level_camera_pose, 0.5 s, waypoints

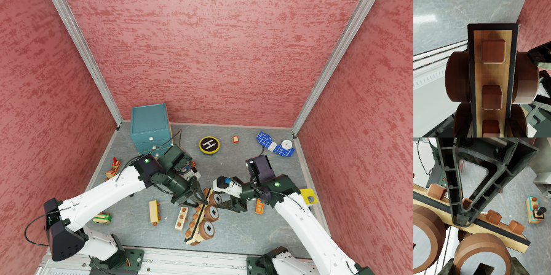R 48 643 247, -82 58 0, 1 3 100, 52. L -14 636 229, 71 62 -35, 69 -70 16, 31. Camera 896, 1 77 64, 100 -1 0
R512661312418558500501503600052 L496659307571562465569430516031

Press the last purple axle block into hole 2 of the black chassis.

R514663310420560498503507600010 L496658309571562467569429515000
